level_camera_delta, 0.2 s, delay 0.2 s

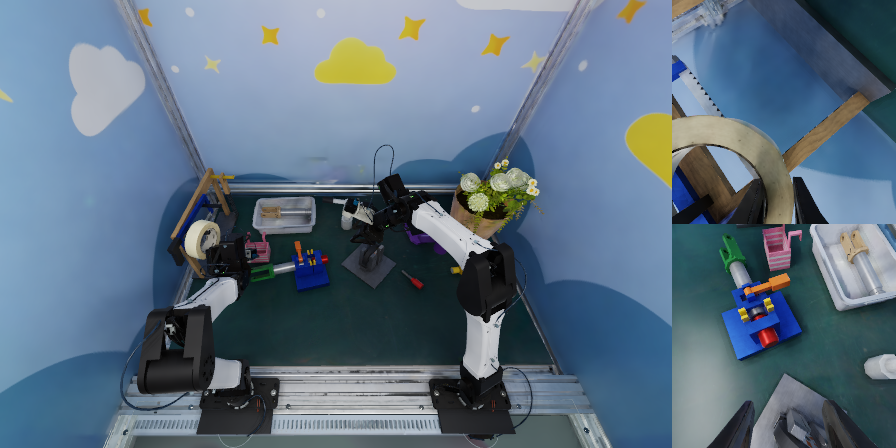R 63 677 543, -69 71 14, 19 -1 98, 47. L -388 719 488, -74 38 56, -3 81 -59, 22. Camera 870, 0 76 65, 100 0 0

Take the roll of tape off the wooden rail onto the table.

R500500500500500500500 L502482492500500500478
